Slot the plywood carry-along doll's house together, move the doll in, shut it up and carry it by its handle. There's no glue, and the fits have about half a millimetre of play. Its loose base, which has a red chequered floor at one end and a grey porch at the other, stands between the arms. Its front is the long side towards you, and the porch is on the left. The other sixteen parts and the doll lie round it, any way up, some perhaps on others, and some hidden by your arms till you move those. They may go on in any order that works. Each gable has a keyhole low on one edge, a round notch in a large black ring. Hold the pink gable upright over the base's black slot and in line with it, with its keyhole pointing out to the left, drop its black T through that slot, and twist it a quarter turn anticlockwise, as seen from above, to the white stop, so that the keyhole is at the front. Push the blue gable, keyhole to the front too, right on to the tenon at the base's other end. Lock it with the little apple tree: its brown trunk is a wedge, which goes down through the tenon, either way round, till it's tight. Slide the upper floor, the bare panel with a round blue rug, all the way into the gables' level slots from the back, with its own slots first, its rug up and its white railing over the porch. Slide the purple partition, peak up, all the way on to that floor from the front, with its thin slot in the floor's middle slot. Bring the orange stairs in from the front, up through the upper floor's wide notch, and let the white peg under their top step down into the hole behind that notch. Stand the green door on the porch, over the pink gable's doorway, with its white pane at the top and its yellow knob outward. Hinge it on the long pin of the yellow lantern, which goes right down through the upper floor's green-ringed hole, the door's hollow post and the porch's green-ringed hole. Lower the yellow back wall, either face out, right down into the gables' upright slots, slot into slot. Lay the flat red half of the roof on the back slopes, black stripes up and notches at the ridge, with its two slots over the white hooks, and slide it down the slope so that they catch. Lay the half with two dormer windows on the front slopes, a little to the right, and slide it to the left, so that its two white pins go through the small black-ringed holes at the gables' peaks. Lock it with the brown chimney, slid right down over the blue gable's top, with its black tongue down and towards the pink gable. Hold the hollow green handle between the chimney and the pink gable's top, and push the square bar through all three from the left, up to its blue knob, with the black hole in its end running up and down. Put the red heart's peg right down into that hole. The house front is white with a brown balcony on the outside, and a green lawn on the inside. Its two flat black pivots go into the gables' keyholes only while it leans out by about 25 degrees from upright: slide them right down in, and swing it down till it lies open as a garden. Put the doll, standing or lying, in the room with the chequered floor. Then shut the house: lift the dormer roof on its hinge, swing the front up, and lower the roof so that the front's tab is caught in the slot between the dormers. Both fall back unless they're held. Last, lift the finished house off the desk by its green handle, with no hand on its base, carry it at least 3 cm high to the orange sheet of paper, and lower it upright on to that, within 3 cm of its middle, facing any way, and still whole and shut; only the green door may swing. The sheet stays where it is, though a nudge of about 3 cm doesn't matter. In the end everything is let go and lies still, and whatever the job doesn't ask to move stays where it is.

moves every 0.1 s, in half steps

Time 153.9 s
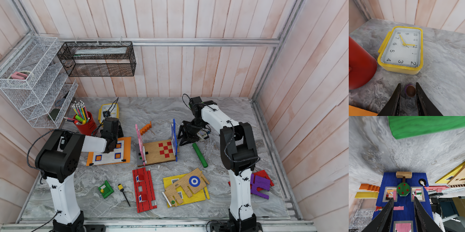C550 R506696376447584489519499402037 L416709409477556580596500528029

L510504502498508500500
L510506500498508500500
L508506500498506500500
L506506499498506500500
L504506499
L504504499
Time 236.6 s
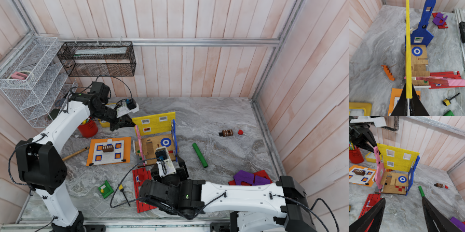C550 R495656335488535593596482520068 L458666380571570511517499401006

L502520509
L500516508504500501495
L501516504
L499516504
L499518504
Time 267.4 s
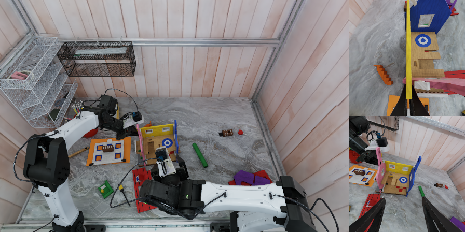C550 R495656335488535593596482520068 L460685381570571511514502401006

L491536494494498509500
L491536494492498509500
L491536494492498509500
L491536494494498509500
L491536494494498509500
L491534494494498509500
L491534494494498511500
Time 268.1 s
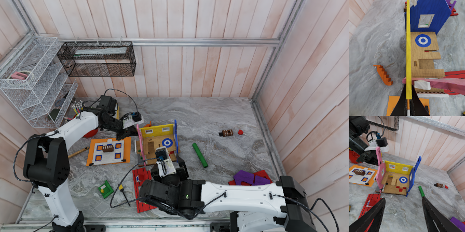C550 R495656335488535593596482520068 L460685381570570512514502401006

L491532494494498511500
L491532494494498511500
L491532494492498511500
L491530494494498511500
L491530494494498511500
L491530494494498511500
L493528495492498509500
L493528495492498509500
L493526495492498509500
L493526495494498509500
L493524495494498509500
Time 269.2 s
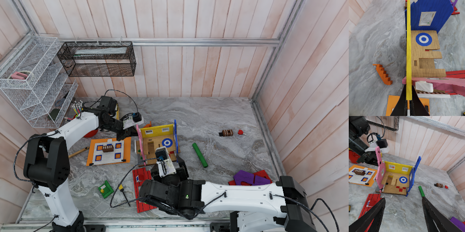C550 R495656335488535593596482520068 L459686381570571512514502401006

L495520495495500507500
L495520495495500507500
L495520495495500507500
L495520495495500507500
L495520493495500507500
L495520495495500507500
L495520495495500507500
L495520495495500507500
L495520495495500507500
L495520495495500507500
L495518495495500505500
L497516495493500505500
L497514495493500505500
L497512495493500505500
L498510498495500503500
L498506500
L498504500
L498504500
L500502502
L499500504496500501500
L499498504
L499496504
L499496504
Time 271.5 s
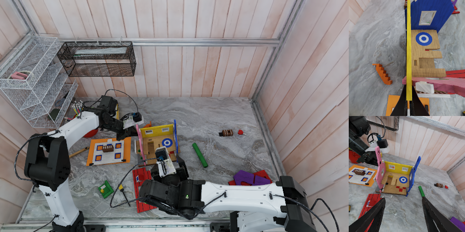C550 R495656335488535593596482520068 L459686381569571511514501401006

L501494504
L504494503
L504494501
L502494498
L500494498
L498494498
L496494499
L497494504
L501494506
L501498506500500498500
L501502506
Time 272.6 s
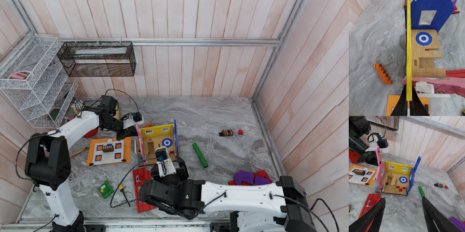C550 R495656335488535593596482520068 L459686381569572510514501401006

L501506504
L502510502
L500514502
L500520500
L500518500
L498518498
L498516498
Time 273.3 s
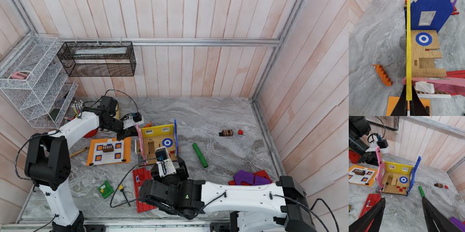C550 R495656335488535593596482520068 L460686382570570511514502401006

L496516497
L498516498
L496516497
L498516498
L496516497495498503500
L496516497495498503500
L498516498
L496516497
L496516497
L496516497
L497510495493498503500
L497506493493500503500
L499500496493500503500
L499494496493500503500
L500486500
L500482500
L502482502
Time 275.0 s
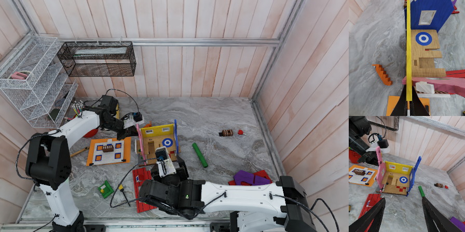C550 R495656335488535593596482520068 L460686382569572510513501401006

L499484504498500500500
L499486506
L499488506
L498490508
L498492508
L498494508
L498496508
L501496504
L504496503
L502496500
L502496498
L500496498
L499496496
L496496497
L494496499
L494496501
L495496503
L497496505
L499496506
L499500506498498498500
L499504506
L499508506
L499512506
L499516504
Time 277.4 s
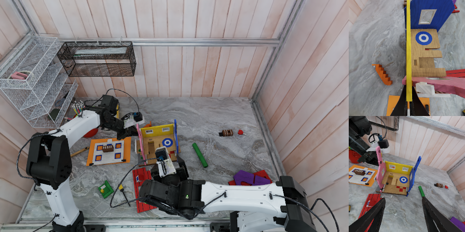C550 R495656335488535593596482520068 L460686382569572510513501401006

L500520502
L500518500
L498516500
L498516500
L498516500
L498516500
L498516500
L496516499
L496516499
L498514500
L498514500
L496514499
L498514500
L498514498
L496510497
L497506493493500503500
L497500495493500503500
L499494496493500503500
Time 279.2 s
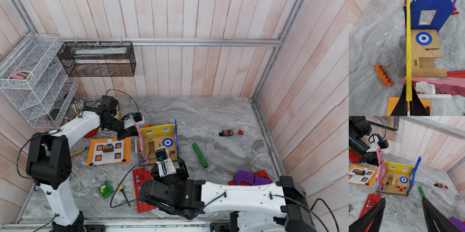C550 R495656335488535593596482520068 L460687382570571510513501401006

L500486500
L500482500
L500482502
L499486504500500500500
L499486506
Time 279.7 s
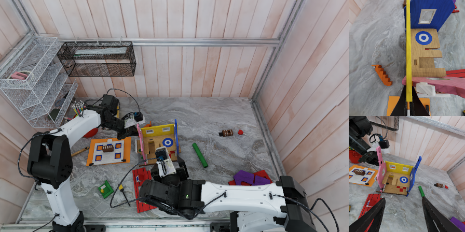C550 R495656335488535593596482520068 L460687382568572509513501401006

L499488506
L498490508
L498492508
L498494508
L498496508
L501496506
L501496504
L504496503
L504496501
L502496500
L500494498
L498494498
L499494496
L496496497
L494496499
L492496500
L489496502498498500500
L491496502
L495496505
L497496505
L496496507
L496500507
L498504508
L499506506
L499510506
L497514504
L498518502
L498518502
L500518502
L498516502
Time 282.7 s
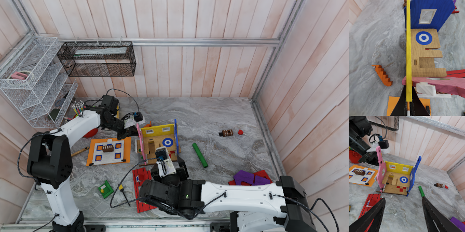C550 R495656335488535593596482520068 L460687382569572509513501401006

L498516502
L498516502
L498516502
L498516502
L498516502
L498516502
L498516502
L498516502
L498516502
L498516502
L498512500498498500490
L498508500
L498504500
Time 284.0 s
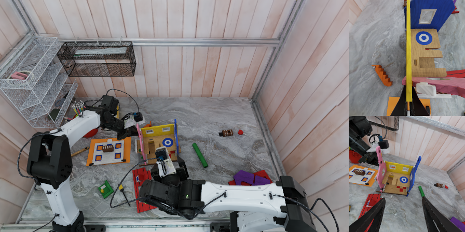C550 R495656335488535593596482520068 L460687382569572509513501401006

L498500502
L498496502498500500514
L498494502500500500510
L498494502500500498507
L503476505504500493500
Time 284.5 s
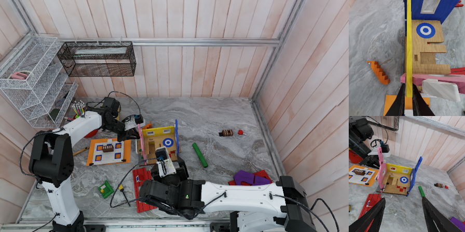C550 R495656335488535593596482520068 L459691381566575508514498401015

L507464507506500489500
L506460509506500489500
L506460509508502489500
L509462508508502489500
L509462508508502489500
L511464506506502489500
L509466506506502491500
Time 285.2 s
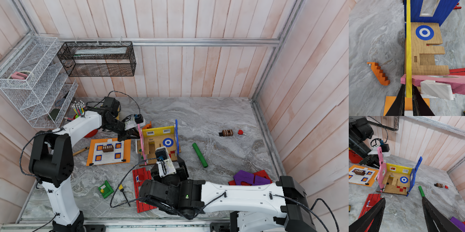C550 R495656335488535593596482520068 L459690381567574507513498401015

L505472505507500495500
L502480502
L498490502
hold
L498508502
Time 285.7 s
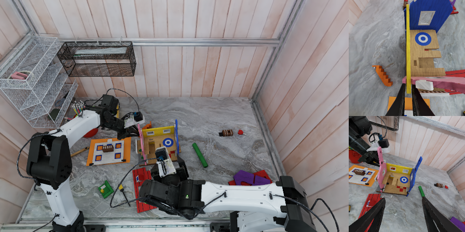C550 R495656335488535593596482520068 L460686382569572510513501401015

L498508502
L498508502
L498508502
L498508502
L498508502
L498508502
L498508500
L498508500
R514502493491496492500 L489500494496502501500
R527506485483492482500 L478492487494502501500
R549518491472484476500 L470482486494502501500
R565524501464480477500 L465468489
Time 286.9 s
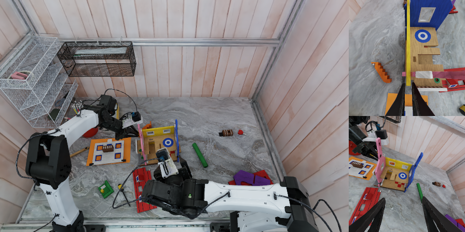C550 R499657334487543589594476525068 L457686381568573508514498401015

R578536509462474476500 L474462495502502498500
R578556507461470472500 L482460498
R555558499467468473500 L489464496505504497500
R546560495469466471500 L495466497505504497500
R548560495471466472500 L497472495505504497500
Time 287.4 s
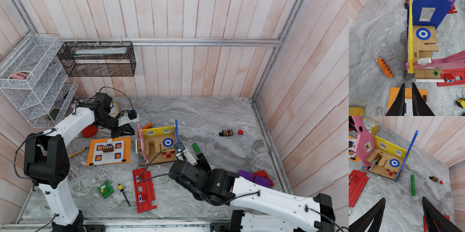C550 R515664338486561578587470538068 L454684382568573508514498401015

R545554497474470475500 L501474494505504497500
R548550495474470475500 L501474496505504497500
R550552496472466474500 L500474498505502497500
R542546494476470479500 L500474498505502497500
R545548490474468478500 L500476498505502497500
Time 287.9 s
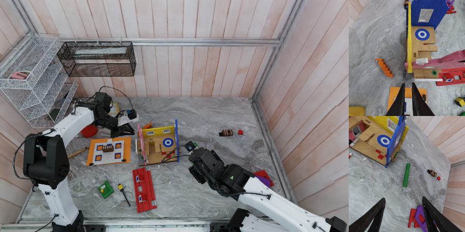C550 R528672341491573568579464549068 L454683381568573508514499401015

R545550489470464478500 L500482498
R537544487475468481500 L502492498
R542544484471466482500
R545544480469462484500
R540538483472468488500
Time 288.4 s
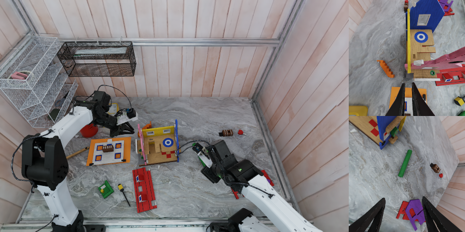C550 R542679341494584553568464564068 L454680381569572509513500401015

R543538480469464492500
R545540478467460493500
R543536480470464496500
R545528480472462497500
R544520482474462499500
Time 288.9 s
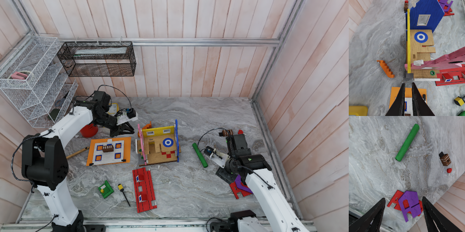C550 R554685340496592538558471576068 L454680381569572509513500401015

R558516487474464499500
R534506492483470503500
R532504494484470501500
R540506494482472500500
R562508494478476498500
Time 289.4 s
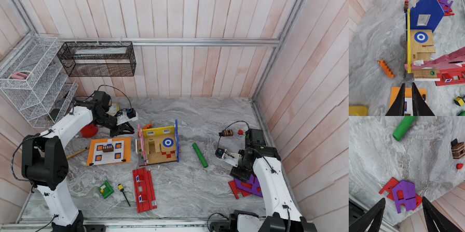C550 R567688339497597523549481585068 L454680381569572509513500401015

R546506493482480498500
R546508495480478498500
R550510494478478496500
R560514496475482493500
R540510492482486497500
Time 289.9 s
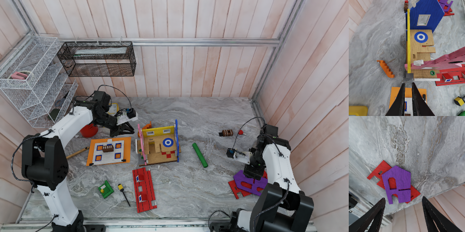C550 R581691341500599511542490590068 L454680381569572509513500401015

R526514491486488499500
R522516492487490502500
R524520494487492502500
R521518498489494502500
R516514501494494501500
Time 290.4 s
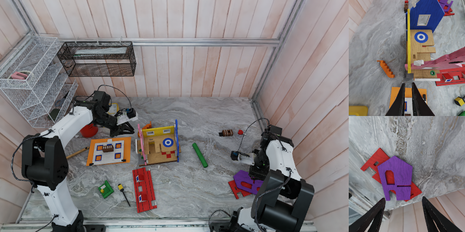C550 R587695340503600503538496592068 L454680381569572509513500401015

R510506502495496503500
R502508498495498503500
R499510496495500505500
R495514493495500507500
R494520491494502509500
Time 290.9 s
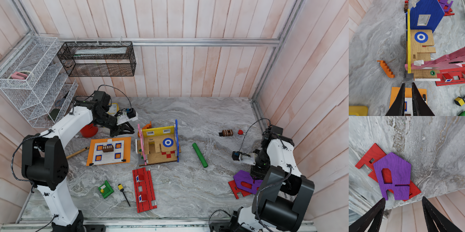C550 R589697340504600502538497593068 L454680381569572509513501401015

R492522488494502509500
R488518487494500509500
R486514487494500509500
R486512487494500509500
R486510487494500509500
R486510487494500509500
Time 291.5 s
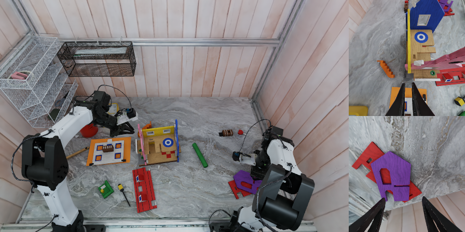C550 R590698340504600501538497592068 L454680381569572509513501401015

R486510487494500509500
R488506489495498507500
R489502492497498505500
R493500495
R495500497
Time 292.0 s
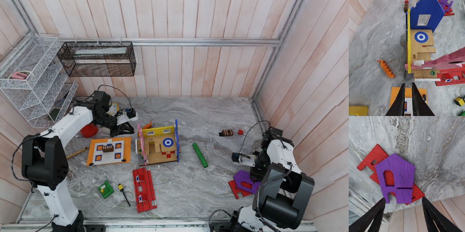C550 R588699339500600499538501592068 L454680381569572509513500401015

hold
hold
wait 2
R504514509505500497500
R509532516507500495500
R509544516507500495500
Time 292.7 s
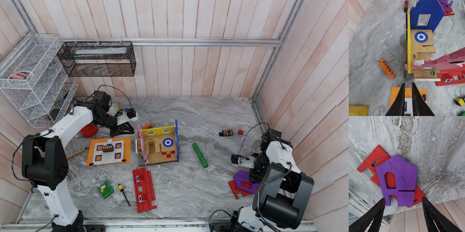C550 R588702338500600498538502593068 L454680381569572509513500401015

R510544520507500495500
R510540520507500495500
R510528520507502495500
R509522516507502497500
R508518512
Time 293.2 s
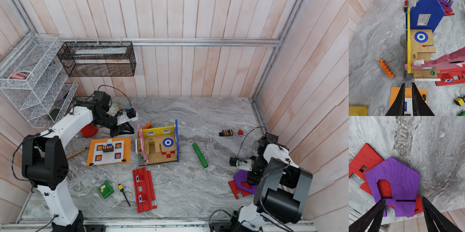C550 R588709339500600499538501593068 L454680381569572509513500401015

R506520509
R504516509
R505514507502500498500
R505514507500500500500
R503516505
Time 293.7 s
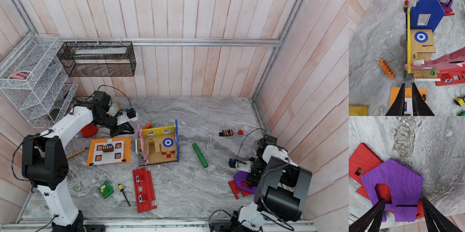C550 R587712338500600498538502593068 L454680381569572509513500401015

R503514505
R505508507
R506504509
R507504507
R505504507
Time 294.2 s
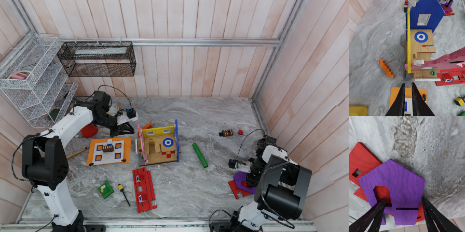C550 R588713338500600498538502593068 L454680381569572509513500401015

R505502507
R501502504
hold
hold
hold
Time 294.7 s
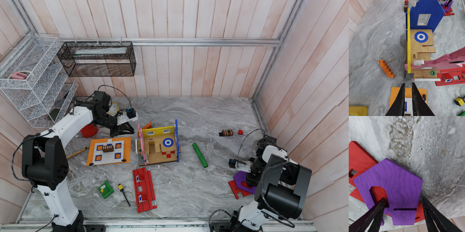C550 R588713339500600499538501593068 L454680381569572509513500401015

hold
hold
R500500500500500500471
R500500500500502500471
R500500498500502500484
R500500500500500500490
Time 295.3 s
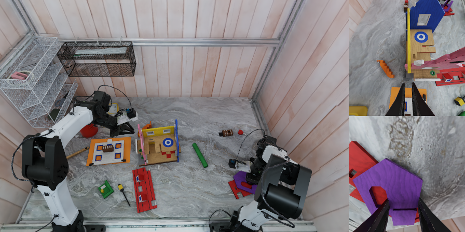C550 R588713339500600499538501593050 L454680381569572509513500401015

R500500500500500500490
R500500500500500500490
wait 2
R492478490495500505490 L493484493496494501500
R481456482492502509490 L485468483491488502500
R453426491498500520490 L491442462487476504500
R429400508511498529490 L497414444489464506500
R413406517517496536490 L502400429493456507523
R400426519519496540490 L509404422495452505523
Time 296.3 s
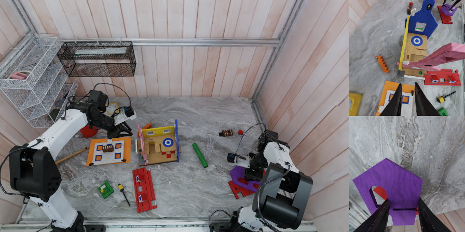C550 R579702340487599503536502593050 L454671373566574514528494404031

R408450510515496540490 L507432432493456505512
R408456512515498540490 L505454442491454504500
R407454518519498538490 L506464448491450506500
R409456519519498536490 L505468452493452505500
R407458518519498538490 L509462455497452504500
